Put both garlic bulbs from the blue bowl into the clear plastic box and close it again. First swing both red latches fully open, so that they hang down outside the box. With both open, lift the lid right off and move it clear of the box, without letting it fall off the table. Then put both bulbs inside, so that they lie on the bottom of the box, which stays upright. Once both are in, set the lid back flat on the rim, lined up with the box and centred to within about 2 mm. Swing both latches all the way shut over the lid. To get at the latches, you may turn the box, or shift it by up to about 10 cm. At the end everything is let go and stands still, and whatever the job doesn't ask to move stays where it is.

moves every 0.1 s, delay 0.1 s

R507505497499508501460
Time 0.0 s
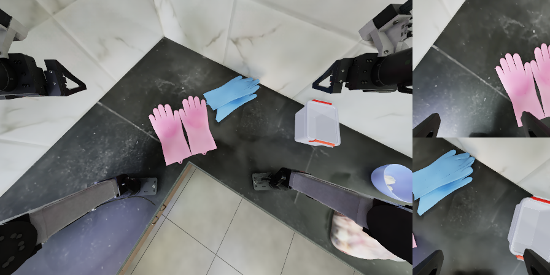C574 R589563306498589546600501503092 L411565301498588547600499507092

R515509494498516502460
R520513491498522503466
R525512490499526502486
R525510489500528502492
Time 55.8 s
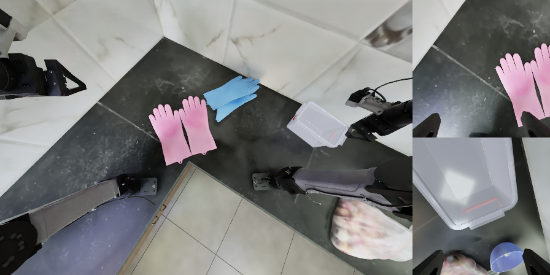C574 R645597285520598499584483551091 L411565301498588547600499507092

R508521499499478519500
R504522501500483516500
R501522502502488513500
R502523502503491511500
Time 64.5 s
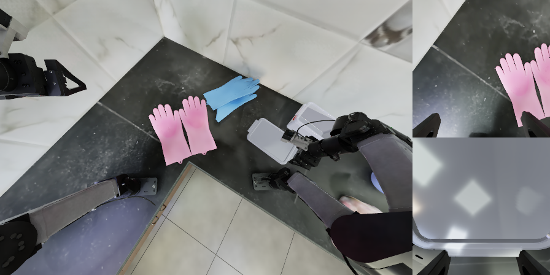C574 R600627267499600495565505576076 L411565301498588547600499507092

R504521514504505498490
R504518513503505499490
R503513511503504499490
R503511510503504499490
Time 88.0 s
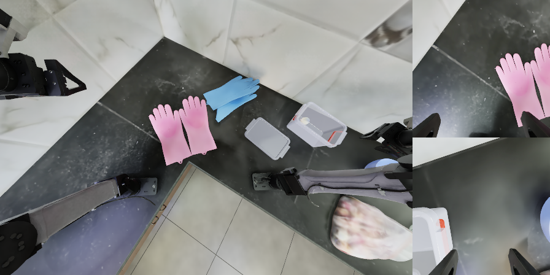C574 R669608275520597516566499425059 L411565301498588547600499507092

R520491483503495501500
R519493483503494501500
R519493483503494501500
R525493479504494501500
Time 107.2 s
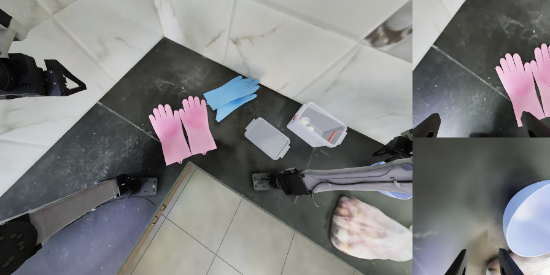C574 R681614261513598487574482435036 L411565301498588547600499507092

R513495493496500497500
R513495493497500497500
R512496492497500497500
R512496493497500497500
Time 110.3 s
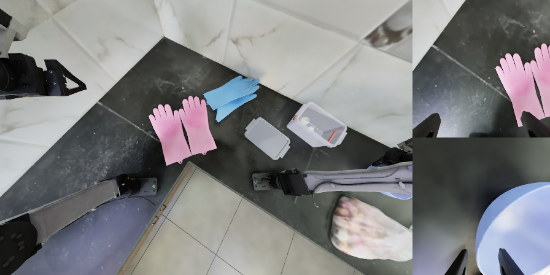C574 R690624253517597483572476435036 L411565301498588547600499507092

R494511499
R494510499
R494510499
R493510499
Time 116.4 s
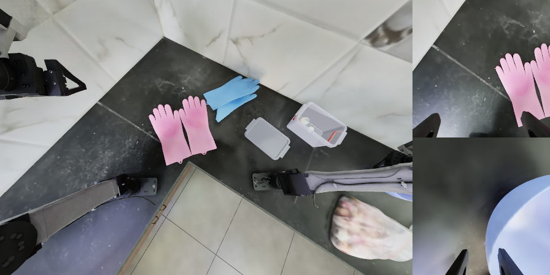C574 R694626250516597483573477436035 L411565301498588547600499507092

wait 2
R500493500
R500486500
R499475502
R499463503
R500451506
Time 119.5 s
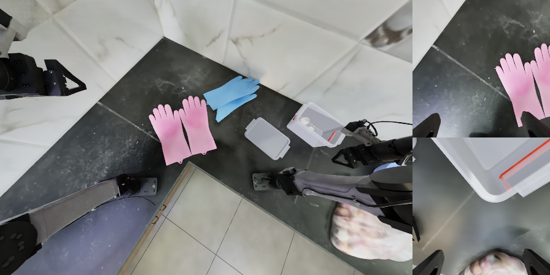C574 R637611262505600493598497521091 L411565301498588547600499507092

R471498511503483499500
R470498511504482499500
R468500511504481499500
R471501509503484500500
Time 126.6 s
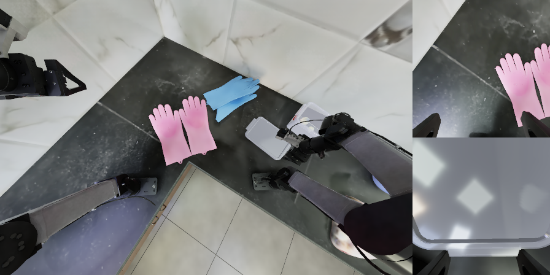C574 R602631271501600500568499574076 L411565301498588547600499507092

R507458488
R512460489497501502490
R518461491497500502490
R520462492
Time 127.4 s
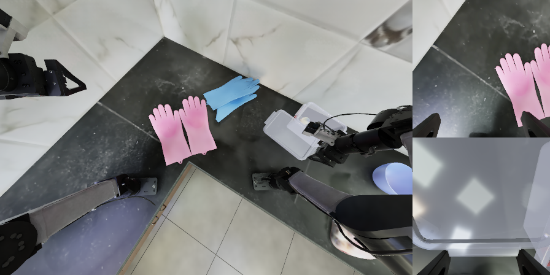C574 R616612269500600499570501572076 L411565301498588547600499507092

R533478503
R533482504
R534485505
R534485506499500501490
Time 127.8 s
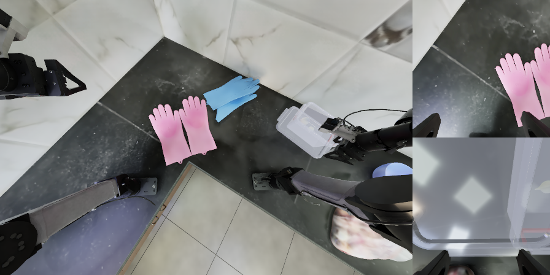C574 R627608271500600498569501573076 L411565301498588547600499507092

R535488508
R535490509
R535494509
R535495509
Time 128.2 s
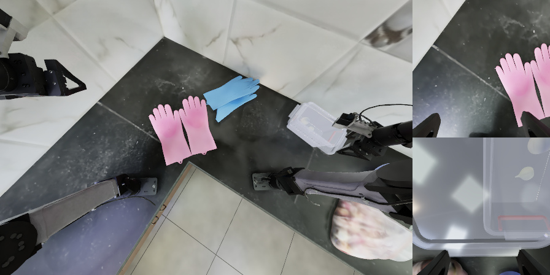C574 R639607275500600498569501572076 L411565301498588547600499507092

R523494505
R519498506
R515501507
R517504509
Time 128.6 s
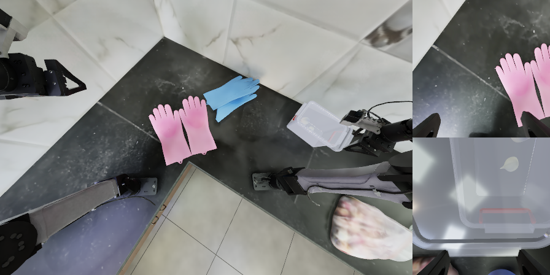C574 R646608277499600498569502573076 L411565301498588547600499507092

R517504509
R516502509
R516499509
R515498509501501497490
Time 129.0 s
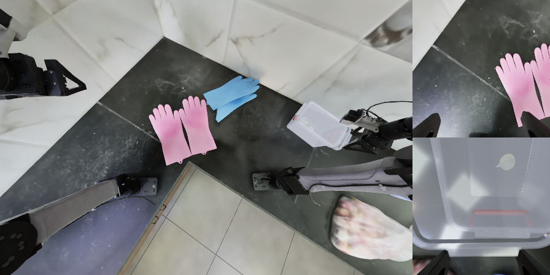C574 R649611279497600497569505573076 L411565301498588547600499507092

R516498509501501497490
R516499509501501497490
R516500509501502497490
R514499508501502497490
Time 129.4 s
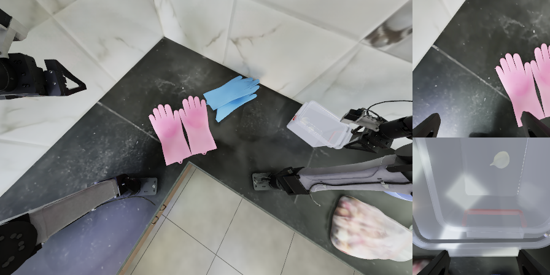C574 R651612280497600497569505573076 L411565301498588547600499507092

R512497506501502497490
R511495505501502497490
R510495505501501497490
R509495504
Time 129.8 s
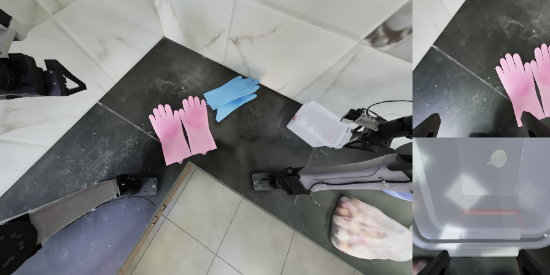C574 R652612281497600497569504573076 L411565301498588547600499507092

R509496504
R507497503
R504498502
R502499501
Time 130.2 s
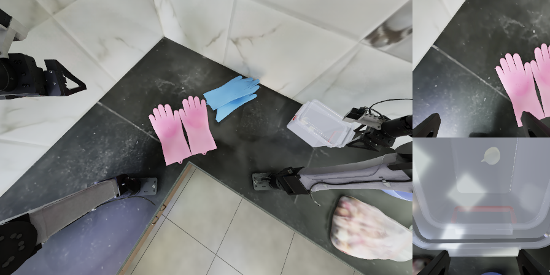C574 R654611282499600498569502573076 L411565301498588547600499507092

hold
hold
hold
hold
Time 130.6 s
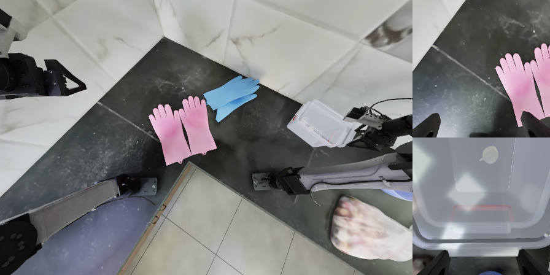C574 R654611282500600498569502572076 L411565301498588547600499507092

R498503500500502501490
R498506501
R497508501
R496510501
R495512501500501501490
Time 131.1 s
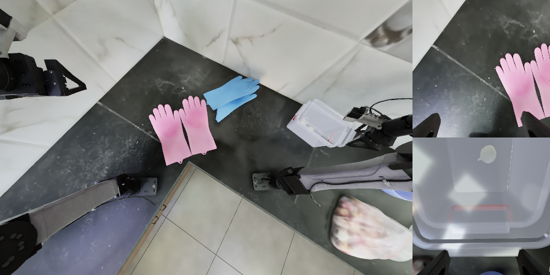C574 R655612282501600498570501571076 L411565301498588547600499507092

R493514500
R493512500
R493509500
R494507499
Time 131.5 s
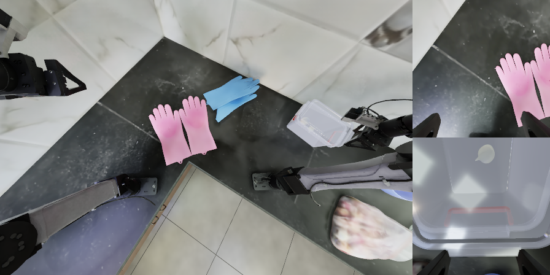C574 R655613283501600498571500570076 L411565301498588547600499507092

R493507499
R493508498
R492508498
R494506499
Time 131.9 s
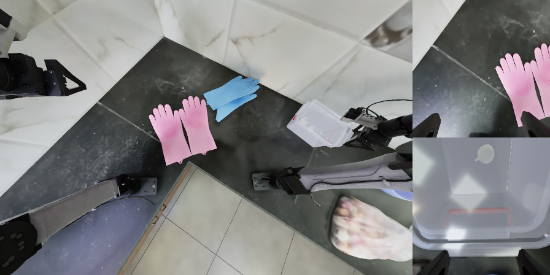C574 R654615282500600498571502570076 L411565301498588547600499507092

R497502500
hold
hold
hold
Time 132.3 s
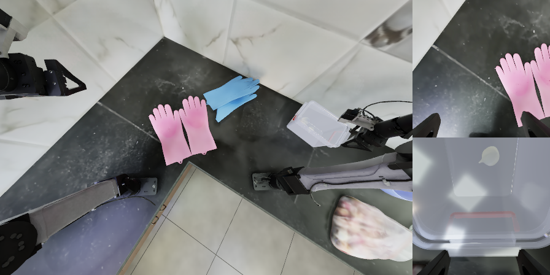C574 R654616282499600497571503571076 L411565301498588547600499507092

R499500500
R499501501
R499502501
R500502501
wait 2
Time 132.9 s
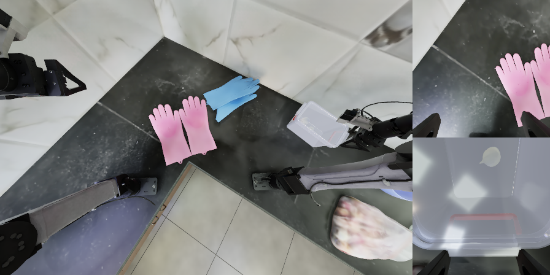C574 R653616282499600498571503571076 L411565301498588547600499507092

hold
hold
R500500500500501500516
R500500500500501500516
R500500500500501500513
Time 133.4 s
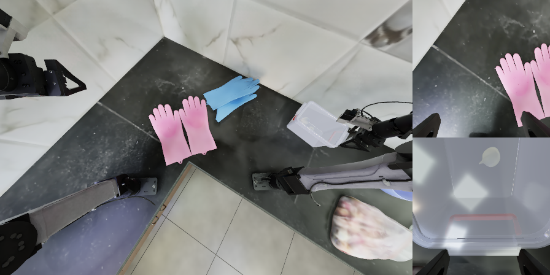C574 R653616282499600498571502571090 L411565301498588547600499507092

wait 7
R503497497
R505495495
R510490490
R514486487
R514485487503505504500
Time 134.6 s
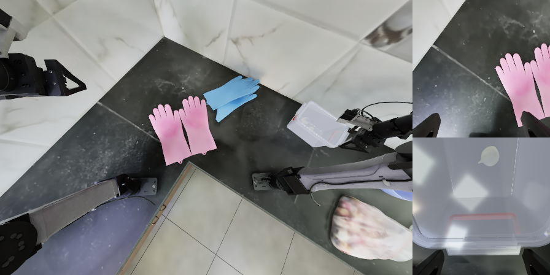C574 R655615281500600498572501569091 L411565301498588547600499507092

R509488489505510510500
R501494492508514515500
R495497494509516518500
R491498495511518519500
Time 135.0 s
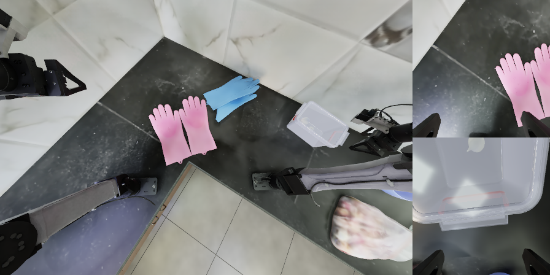C574 R659612278494600505580502560091 L411565301498588547600499507092

R491497496512519519500
R490498498512520519500
R490499500512521520500
R490499502513520520500
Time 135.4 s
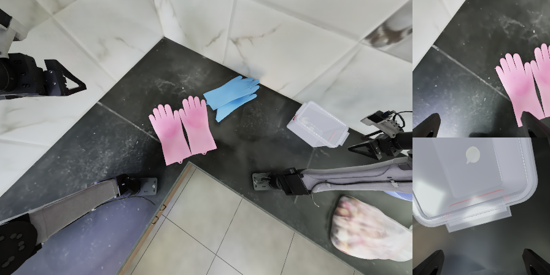C574 R658613276481597518589509545091 L411565301498588547600499507092

R490499503513520520500
R491499503513521520500
R490499504513521521500
R489501504513520522500
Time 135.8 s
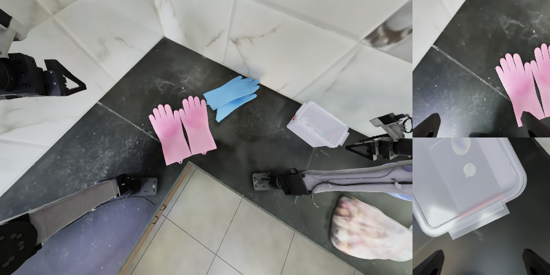C574 R658614276473591533594518528091 L411565301498588547600499507092

R488502504513520523500
R486503504513520524500
R485503504513520525500
R486502505513520525500
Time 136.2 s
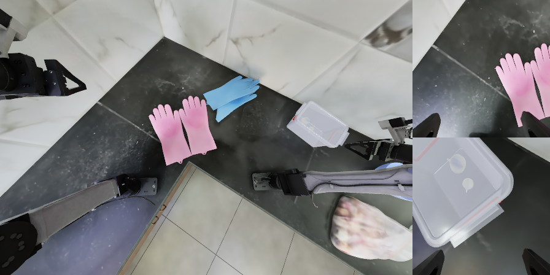C574 R657615276467581548594530513091 L411565301498588547600499507092

R487501505514521525500
R488500506514521525479
R489499506513521525479
R492499507513521524488
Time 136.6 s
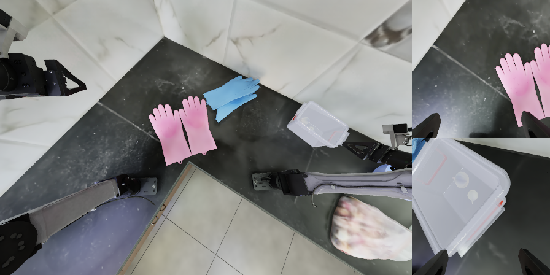C574 R655617276464569562588547500071 L411565301498588547600499507092

R493499506513521524500
R494500506513521524500
R497500506513521523500
R499500506513522522500
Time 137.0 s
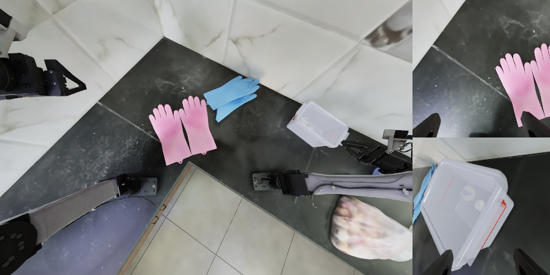C574 R652618277463555575576565489070 L411565301498588547600499507092

R501500506513522521500
R502500506513522521500
R504500506512522520500
R505501506512522520500
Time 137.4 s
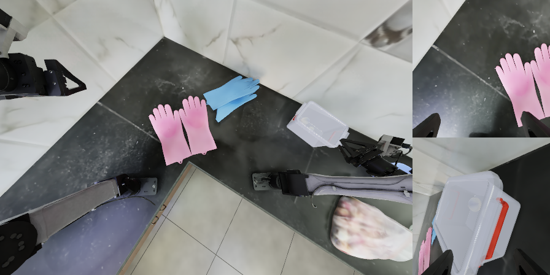C574 R651619278470542585559579482070 L411565301498588547600499507092

R506501505512523520500
R507499504512523519500
R508497504511523519500
R510494504511523517500
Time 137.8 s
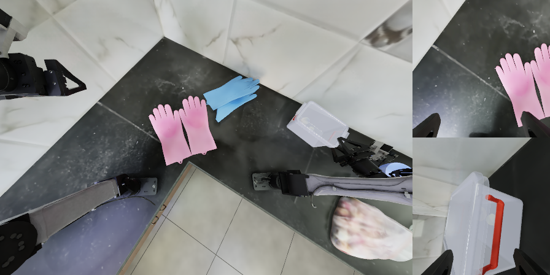C574 R649623279479530593535591478070 L411565301498588547600499507092

R512491503511523515500
R515487501509518507500
R517486500507512502500
R518486499506507498500
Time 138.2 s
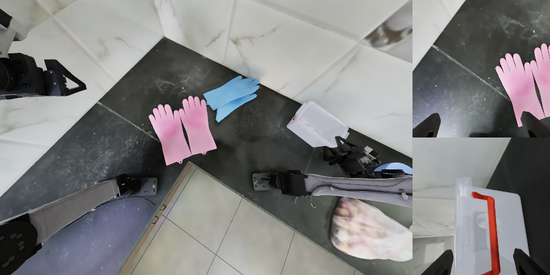C574 R648624280492524597517596477070 L411565301498588547600499507092

R513488498505504497500
R509488498505503497500
R508488498505503496500
R507490498504502496500
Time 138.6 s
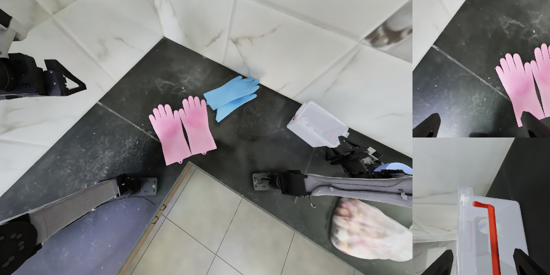C574 R650623280494522597516597479070 L411565301498588547600499507092

R505492499502501497500
R503494500
R502496500
R502498500
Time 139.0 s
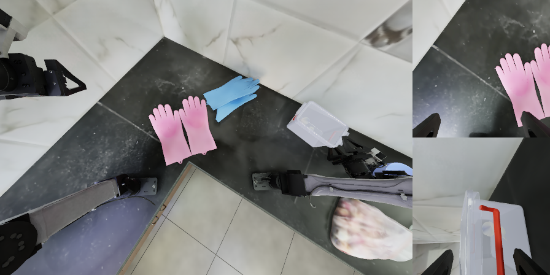C574 R651621280496520598518597481070 L411565301498588547600499507092

hold
hold
hold
hold
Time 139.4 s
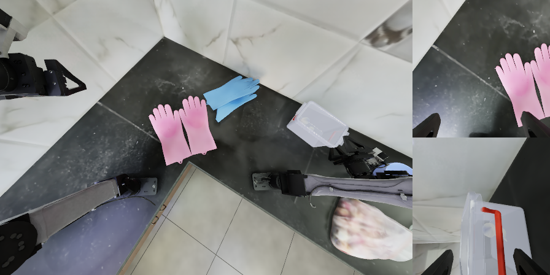C574 R652621280496520598518596481070 L411565301498588547600499507092

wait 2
R499502502
R500503505500501500500
R500504508
R499504509
R498505510
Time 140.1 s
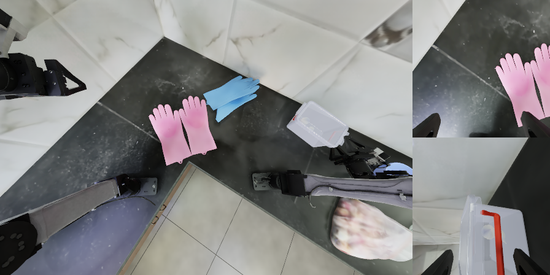C574 R653621281498520598519596480070 L411565301498588547600499507092

R498505511
R498505511
R498504510
R498503508
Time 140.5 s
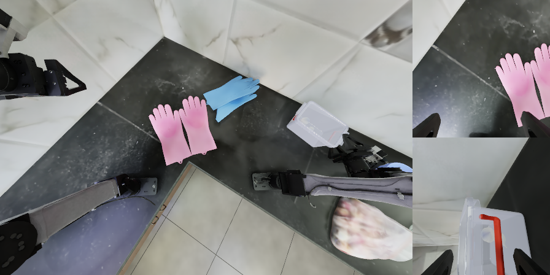C574 R653622283498520598519596480070 L411565301498588547600499507092

R498502505
R497502504
R496503504
R495503504
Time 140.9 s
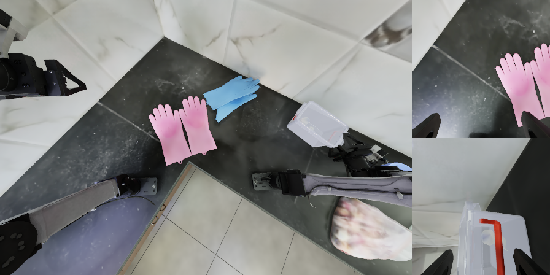C574 R654622284499520598519596480070 L411565301498588547600499507092

R494503503
R495502503
R498500501
hold
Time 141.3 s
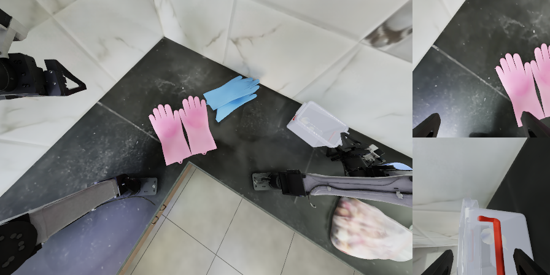C574 R652623284498520598517596480070 L411565301498588547600499507092

hold
hold
hold
R498502502500499500495
R497504505500499500495
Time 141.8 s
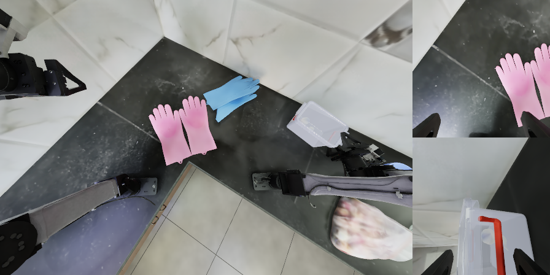C574 R652622284498520598518596481068 L411565301498588547600499507092

R497505504500499500495
R499506503500499501495
R501507500499500501495
R501510499498501501495
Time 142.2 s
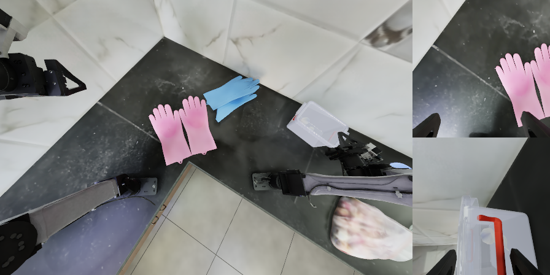C574 R651623286497520598518596481061 L411565301498588547600499507092

R501513499496501502500
R500513499496501502500
R500515499496501504495
R499518499496502506495
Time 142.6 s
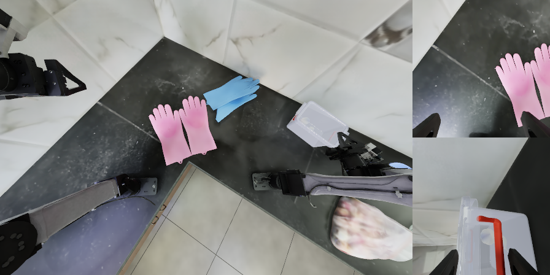C574 R651623286497520598518596481056 L411565301498588547600499507092

R498519498496502507495
R498520498495502506495
R498520498494501506495
R498520498494501506495
